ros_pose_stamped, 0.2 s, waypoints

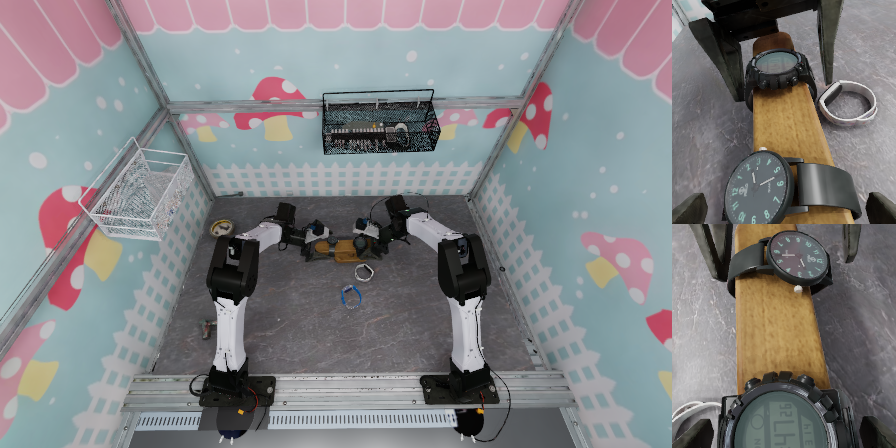R 433 -60 69, 2 73 -68, 100 -5 -3, 89. L 435 60 79, 1 -91 -41, -98 8 -19, 92. Camera -112 34 888, 62 0 -78, -1 -100 0
right_pose: {position: {x: 0.4330, y: -0.0602, z: 0.0689}, orientation: {x: -0.670, y: -0.625, z: -0.279, w: 0.286}}
right_gripper: {position: 0.0887}
left_pose: {position: {x: 0.4348, y: 0.0599, z: 0.0786}, orientation: {x: 0.530, y: -0.651, z: 0.425, w: 0.339}}
left_gripper: {position: 0.0921}

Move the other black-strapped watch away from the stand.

right_pose: {position: {x: 0.4297, y: -0.0843, z: 0.0983}, orientation: {x: -0.675, y: -0.620, z: -0.285, w: 0.280}}
right_gripper: {position: 0.0896}
left_pose: {position: {x: 0.4340, y: 0.0826, z: 0.0912}, orientation: {x: 0.525, y: -0.652, z: 0.429, w: 0.339}}
left_gripper: {position: 0.0936}
